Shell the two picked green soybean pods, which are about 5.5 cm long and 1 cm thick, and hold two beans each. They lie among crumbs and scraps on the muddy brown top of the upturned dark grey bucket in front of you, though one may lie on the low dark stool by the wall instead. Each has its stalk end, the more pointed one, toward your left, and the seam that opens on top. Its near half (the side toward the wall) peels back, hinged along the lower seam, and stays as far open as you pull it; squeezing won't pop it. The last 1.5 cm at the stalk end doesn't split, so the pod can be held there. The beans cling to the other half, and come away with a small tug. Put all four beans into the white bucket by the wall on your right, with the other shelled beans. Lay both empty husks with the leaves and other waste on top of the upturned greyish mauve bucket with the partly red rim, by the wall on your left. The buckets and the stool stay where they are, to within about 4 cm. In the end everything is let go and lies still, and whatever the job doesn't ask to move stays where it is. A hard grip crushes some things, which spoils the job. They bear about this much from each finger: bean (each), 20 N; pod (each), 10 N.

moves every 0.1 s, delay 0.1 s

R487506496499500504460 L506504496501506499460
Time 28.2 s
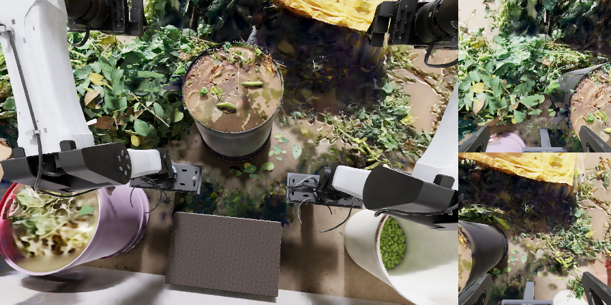C576 R574611337503589546600502491095 L439612351505589546599500489095

R473512491499500507460 L511509492502512497460
R470513490499500508460 L514510490503514496460
R466509489501501510460 L518507488505518495464
R465507491503502512460 L519504489507519495474
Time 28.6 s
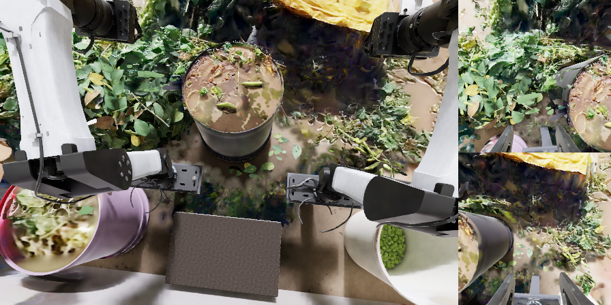C576 R567616334498591542600506492038 L441616349510589544598499480037

R466508493502502512477 L518504490506518495491
R464509493502502513494 L520506489506520494500
R462509494502503513500 L522507489506521493500
R467508495502502511500 L519506490506519494500
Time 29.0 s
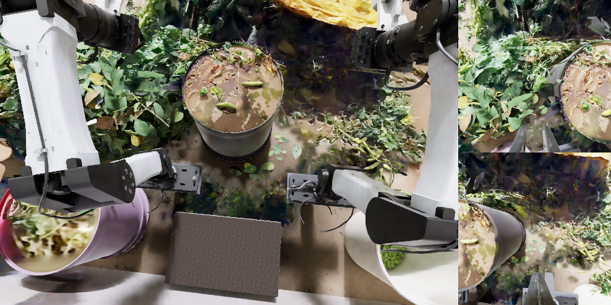C576 R557620330489591540598515492001 L446619346521587544593496464020

R466507495503503512500 L522506489506521493500
R465507495503503513500 L523506487507523493500
R471505497503503511500 L520505489506519494500
R470505497502503512500 L522505487506520493500
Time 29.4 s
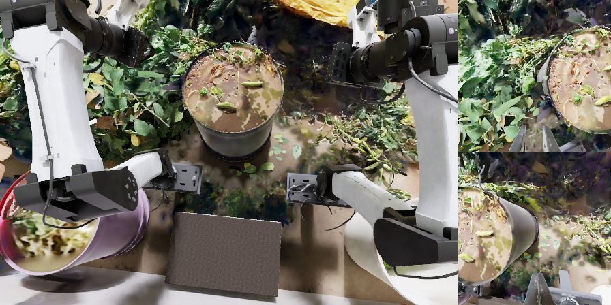C576 R546625326481590539597524492001 L450623342533585542585493448020

R468506498502504513500 L524506486507522492500
R461510494501502514500 L527510483507525491500
R459509493502503515500 L528511481507527491500
R460507495502504515500 L529509481508528490500
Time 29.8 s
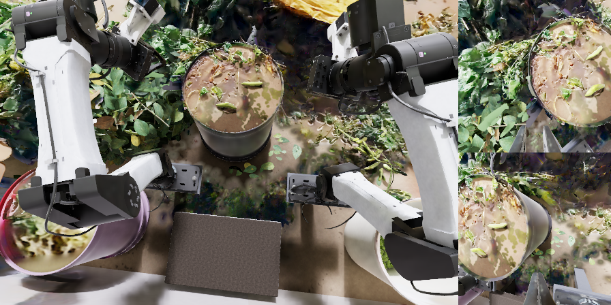C576 R537630322473589537594533492001 L456628338545582537573491432020

R461507496502504515500 L529508481508529490500
R462507498502505515500 L530508480508529490500
R461507498502505515500 L530509479508529489500
R461506498502505515500 L531510477507529489500
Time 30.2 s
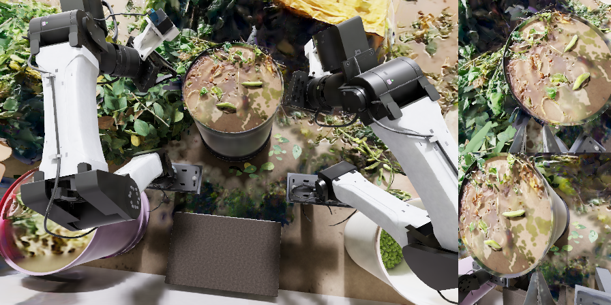C576 R525636318463586535590543491001 L461633334557577528553491416020

R461505498502505515500 L531510477506529488500
R462505499503505515500 L531509478506528488500
R463503500503506515500 L529509479505527488500
R473498505504506512500 L523505482504520490500
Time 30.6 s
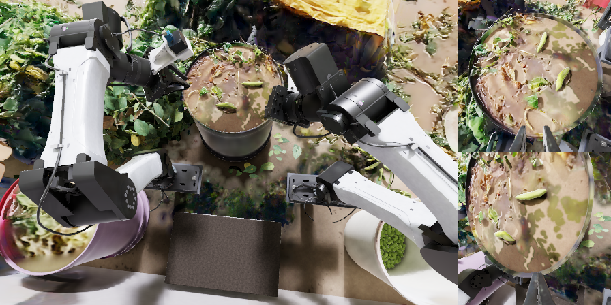C576 R514642313454583532585552490001 L469638329568572515527494404020

R476495506504506512500 L521503484504518490500
R478495507504505511500 L519502485503516491500
R478498503503503510500 L519503485502516491500
R482496504503503508500 L516502487500512491500
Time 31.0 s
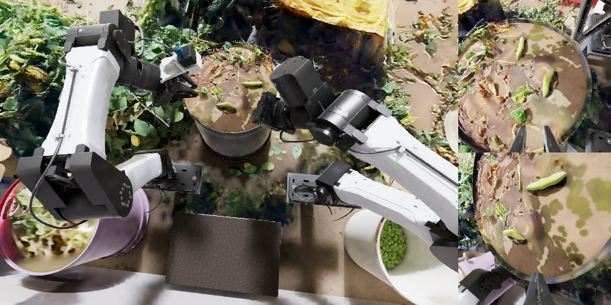C576 R507644312448579533580558487001 L473641326572569505509498400020

R487493506504503506500 L514501487500511492500
R491492507504503505500 L514500487500510492500
R494494507503503504500 L514500487499510492500
R496496506503502503500 L513500487499509492500
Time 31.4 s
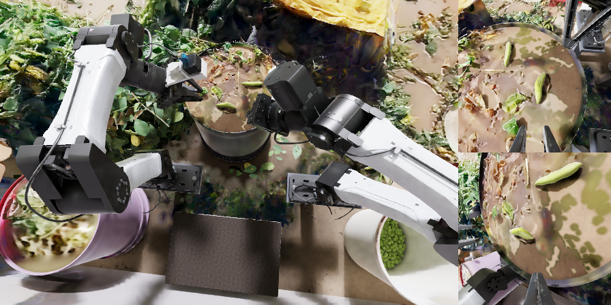C576 R504644312445576534578562486001 L476643324574567498498500400020

R497496505503501502500 L512500488498508492500
R497496504503501502500 L512499487498508492500
R497496504503501502500 L511498488498506493500
R498497503 L509497490497504493500
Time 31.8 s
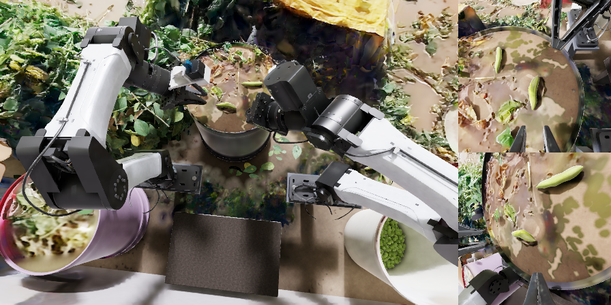C576 R503644313445575536577563486001 L478645323575566493490502401020

R499497501 L507495491497502494500
R500498500 L506495492496501494500
L506495492496501494500
L506495492496501494500
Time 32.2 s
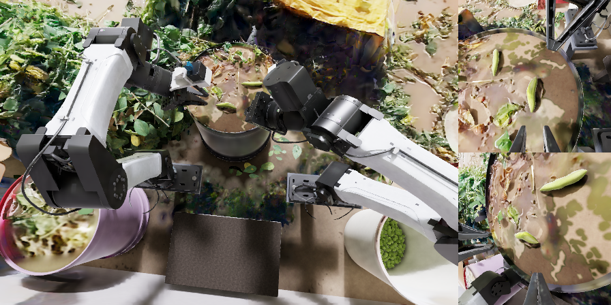C576 R503643313444574537576564487001 L479645322576565492488503401020

L505495492496501495500
L504496493496500497500
L502498495497500499500
L501499496
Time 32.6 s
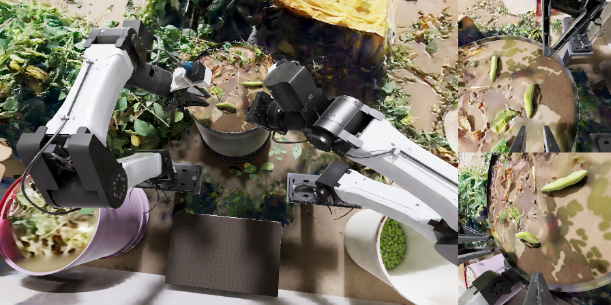C576 R503643313444574538576564487001 L480644321578561490487501401020

hold
hold
hold
hold
